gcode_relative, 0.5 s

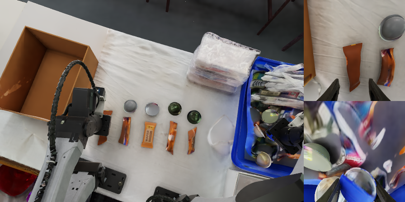R 332 -389 58, 12 -6 -99, -51 -86 -1, 51. L 176 199 73, 19 3 -98, 18 -98 0, 47. Camera 150 3 775, 21 7 -97, 33 -95 0

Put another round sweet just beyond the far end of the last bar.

T1 G91 G1 X-0.6 Y0.2 Z2.2 A0.0 B0.0 C0.0 S46.5
T2 G91 G1 X0.0 Y0.0 Z0.0 A0.0 B0.0 C0.0 S47.4
